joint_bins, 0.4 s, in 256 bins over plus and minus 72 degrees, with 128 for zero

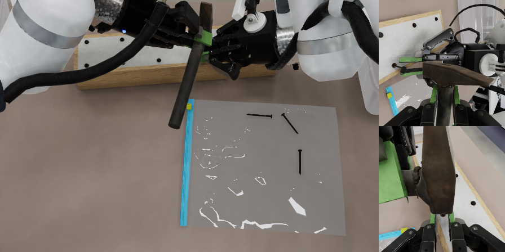R joints 28 15 -7 -122 94 134 -126, 560 -42 80, 20 84 -50, 97 -23 0, 17. L joints -22 11 -7 -114 -69 134 31, 527 -38 162, 2 -81 -59, -18 -58 79, 23. Camera 15 -10 854, 45 -1 -89, -1 -100 0

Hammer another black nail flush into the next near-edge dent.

123 116 122 120 101 116 160 51 128 128 128 128 128 128 129 0
